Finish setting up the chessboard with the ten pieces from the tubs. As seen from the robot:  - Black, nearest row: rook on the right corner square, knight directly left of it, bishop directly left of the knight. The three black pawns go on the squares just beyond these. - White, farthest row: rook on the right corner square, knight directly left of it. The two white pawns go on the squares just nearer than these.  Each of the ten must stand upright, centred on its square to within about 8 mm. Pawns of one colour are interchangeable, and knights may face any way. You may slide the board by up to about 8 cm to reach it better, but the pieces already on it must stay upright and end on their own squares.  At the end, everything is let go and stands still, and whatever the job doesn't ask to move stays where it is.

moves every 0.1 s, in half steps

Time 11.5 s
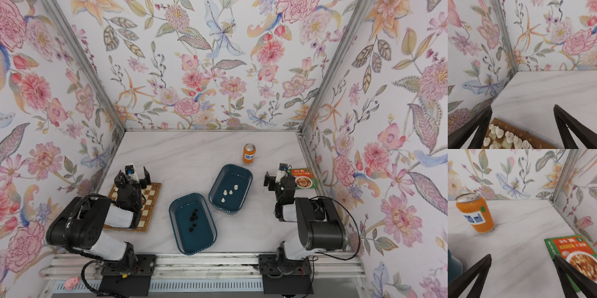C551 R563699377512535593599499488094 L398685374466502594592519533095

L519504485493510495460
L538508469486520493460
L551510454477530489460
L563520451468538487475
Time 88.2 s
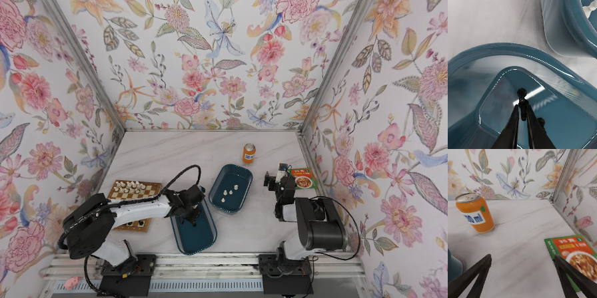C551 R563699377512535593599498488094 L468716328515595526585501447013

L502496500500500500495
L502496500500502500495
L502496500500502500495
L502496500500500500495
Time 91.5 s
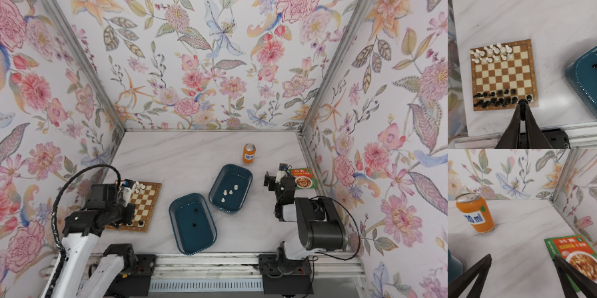C551 R563699377512535593599498488094 L410688324500586552598510484009

L465564500505480497500
L479556507508488498500
L489530515512496497500
L496520519510500498500
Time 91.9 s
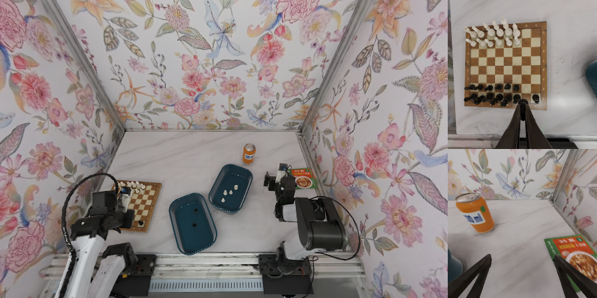C551 R563699377512535593599498488094 L406698322495587549599509493009

L500518518510502498500
L501524514505502497500
L502524510
L503518512503502497500
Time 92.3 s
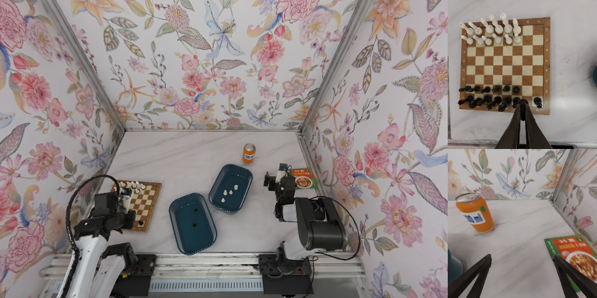C551 R563699377512535593599498488094 L405702322495587549599509494009

L503512512
L504510509499502496500
L504514507497502495500
L505516503493502495500
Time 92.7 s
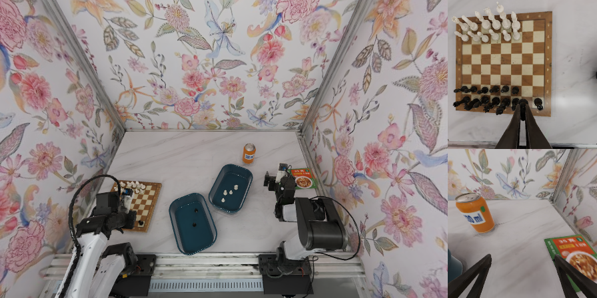C551 R563699377512535593599498488094 L405704322496589546599508494009

L505516503493504495500
L505510503
L503506505
L504500507505502497500
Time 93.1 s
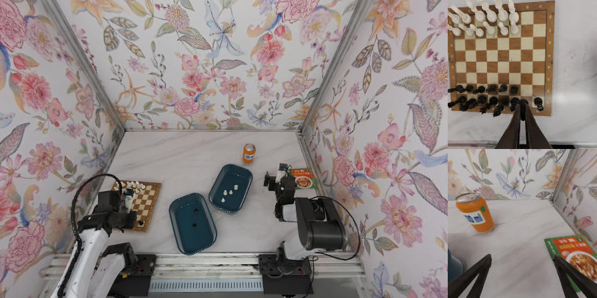C551 R563699377512535593599498488094 L405706322496590542600507493009

L504500507505502497500
L504500507505502497500
L503500505505502497500
L503500505505502497500
L505502505503502497500
L503502505503502497500
L503502505503502497500
L503502505503502497500
L503502505503502497500
L503502505503502497500
L503502505503502497500
L503502505503502497500
L503502505503502497500
L505500505
L505500503
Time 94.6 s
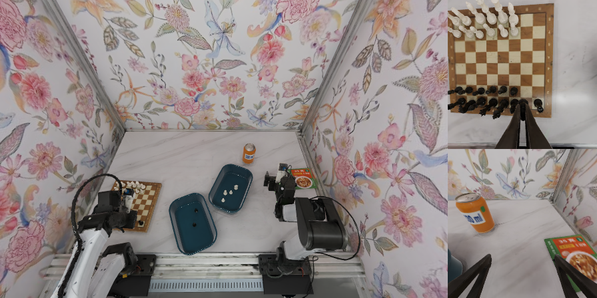C551 R563699377512535593599498488094 L405706323497590543600507493009

hold
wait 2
L503516493491500496500
L503530485480500492500
L503540479472500492500
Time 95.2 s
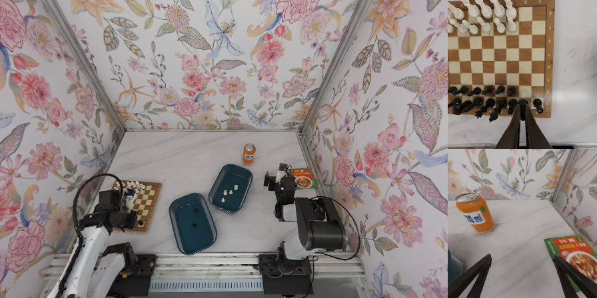C551 R563699377512535593599498488094 L406707322498591540600505493009

L505542476470500492500
L504528483478500495500
L504518489485500497500
L503508493493500497514
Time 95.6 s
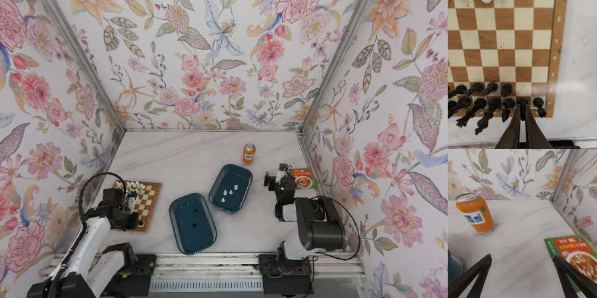C551 R563699377512535593599498488094 L406713319501596527600501493011

L501502496496500499509
L501500496
L501500496
L501500496
